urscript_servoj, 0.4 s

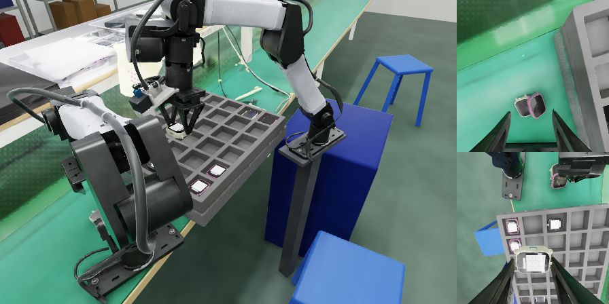R joints 74 125 135 -92 -6 -25, 104 110 200, -8 17 -98, 99 16 -5, 51. L joints -3 47 35 -58 0 0, 174 302 89, 34 -2 -94, -5 -100 0, 60. Camera -402 403 581, 59 -51 -62, -65 -76 0
servoj([1.2855, 2.1737, 2.3508, -1.6100, -0.1093, -0.4315]) # right
rq_move(114) # right
servoj([-0.0607, 0.8275, 0.6092, -1.0133, -0.0016, -0.0045]) # left
rq_move(89) # left

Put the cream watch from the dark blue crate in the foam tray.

servoj([1.3388, 2.2392, 2.1221, -1.3501, -0.0502, -0.4872]) # right
rq_move(142) # right
rq_move(92) # left
